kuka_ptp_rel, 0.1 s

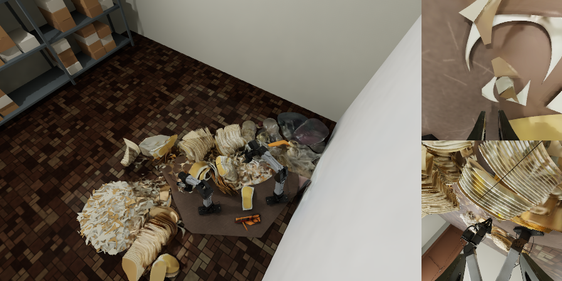R joints 30 104 109 -66 -34 88, 320 -15 291, 7 69 -72, -73 -45 -51, 61. L joints 38 92 54 -54 0 -31, 201 468 57, -1 -1 -100, 94 -35 -1, 16. Camera -552 382 1973, 55 -8 -83, -15 -99 0

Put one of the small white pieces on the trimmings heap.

R: GRIP(61.6)
L: PTP_REL {A1 0.00, A2 -0.04, A3 -0.04, A4 0.06, A5 0.03, A6 -0.05}
L: GRIP(18.5)
